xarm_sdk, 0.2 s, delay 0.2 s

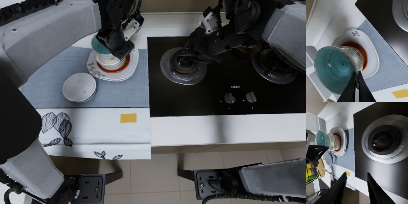R 379 -130 168, 32 49 -81, -2 -85 -52, 46. L 439 98 123, 39 7 -92, -62 -72 -31, 8. Camera 61 -1 543, 39 -3 -92, -4 -100 2
right.set_servo_cartesian([378.9, -129.7, 167.6, -147.4, -15.4, -10.9])
right.set_gripper_position(418)
left.set_servo_cartesian([439.3, 97.6, 123.0, -161.2, -13.9, -45.1])
left.set_gripper_position(69)

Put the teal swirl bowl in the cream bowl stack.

right.set_servo_cartesian([378.9, -129.7, 167.6, -147.4, -15.3, -10.9])
right.set_gripper_position(424)
left.set_servo_cartesian([437.1, 99.1, 95.2, -161.7, -13.9, -44.5])
left.set_gripper_position(0)
